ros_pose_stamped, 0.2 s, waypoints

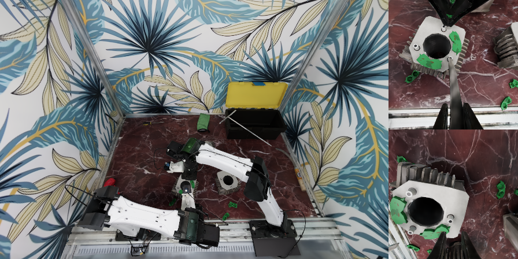R 213 78 132, 2 4 -100, 99 -11 1, 19. L 74 70 146, 63 -8 -77, 3 -99 13, 17. Camera -102 69 880, 62 -2 -78, -2 -100 1
right_pose: {position: {x: 0.2131, y: 0.0780, z: 0.1317}, orientation: {x: -0.745, y: -0.667, z: -0.020, w: 0.009}}
right_gripper: {position: 0.0191}
left_pose: {position: {x: 0.0741, y: 0.0697, z: 0.1459}, orientation: {x: 0.941, y: 0.037, z: 0.333, w: 0.054}}
left_gripper: {position: 0.0171}

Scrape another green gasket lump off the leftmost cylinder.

right_pose: {position: {x: 0.2132, y: 0.0769, z: 0.1338}, orientation: {x: -0.745, y: -0.666, z: -0.023, w: 0.009}}
right_gripper: {position: 0.0197}
left_pose: {position: {x: 0.0734, y: 0.0683, z: 0.1468}, orientation: {x: 0.941, y: 0.034, z: 0.332, w: 0.053}}
left_gripper: {position: 0.0000}
